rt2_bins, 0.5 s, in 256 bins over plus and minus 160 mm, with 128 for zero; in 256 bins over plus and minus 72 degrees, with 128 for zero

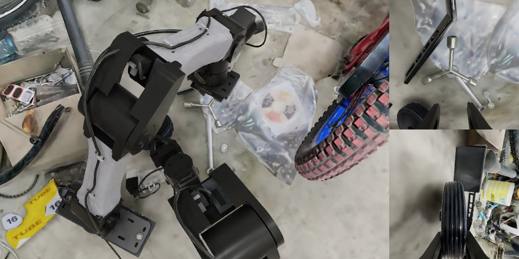R 204 175 72, 42 77 -49, 27 41 87, 28. L 367 109 100, -9 -4 -100, -6 -100 5, 35. Camera 90 17 851, 23 11 -97, 45 -89 0

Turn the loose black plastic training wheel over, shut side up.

0 128 128 123 128 128 128 255 128 128 105 128 128 127 160
